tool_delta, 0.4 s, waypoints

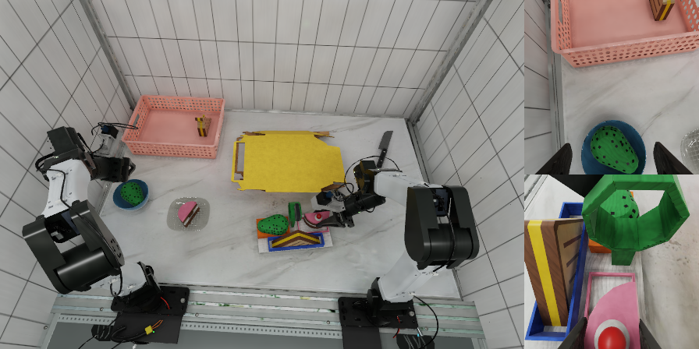R 176 791 379, -75 65 -7, -10 -1 99, 38. L -410 695 501, 12 77 63, 98 1 -19, 74. Camera 856, 1 83 56, 100 -1 0

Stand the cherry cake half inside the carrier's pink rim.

R507500502499502501462 L500500500500500500501
